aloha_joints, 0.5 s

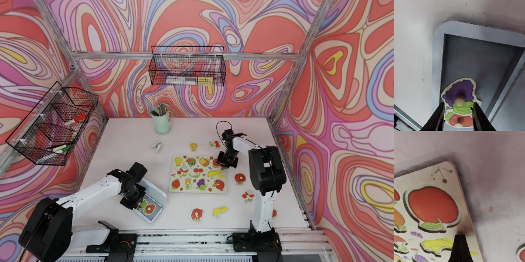R joints 13 115 78 -53 -11 31, 349 -197 23, -4 19 -98, -34 -93 -17, 0. L joints -25 74 38 -54 0 -90, 160 224 35, 0 -1 -100, 90 -44 0, 35. Camera -127 -48 895, 65 -1 -76, -1 -100 0
[-0.442, 1.285, 0.656, -0.935, -0.001, -1.576, 0.37, 0.221, 2.001, 1.356, -0.920, -0.192, 0.549, 0.00]

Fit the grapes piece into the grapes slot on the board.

[-0.431, 1.392, 0.656, -0.910, 0.001, -1.559, 0.18, 0.221, 2.001, 1.356, -0.920, -0.192, 0.549, 0.00]
